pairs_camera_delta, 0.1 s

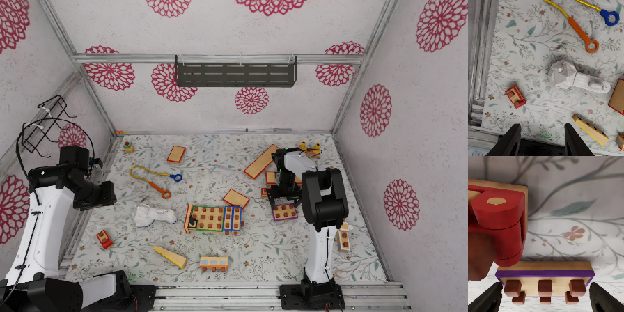R 200 197 944, 4 81 59, 99 -11 7, 91. L -407 142 752, -4 38 93, 98 -17 12, 45. Camera 890, -1 -63 -77

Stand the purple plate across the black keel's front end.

R: position x=+0 y=+0 z=+0 rotation rx=+0.0 ry=+0.0 rz=+0.1 grip=-40 | L: position x=+0 y=+0 z=+0 rotation rx=+0.1 ry=+0.0 rz=+0.0 grip=+1
